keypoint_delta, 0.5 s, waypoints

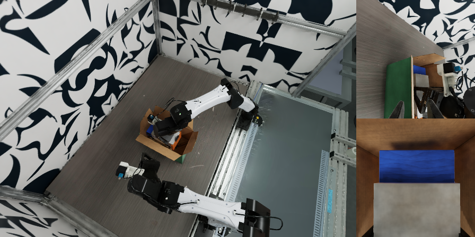R -71 835 397, -37 90 23, 48 -3 88, 74. L -138 710 226, -36 42 83, 34 -77 54, 29. Camera 944, 0 87 50, 100 0 0

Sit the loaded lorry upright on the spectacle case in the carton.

R504494502507499507493503483 L500500500501496502498503498
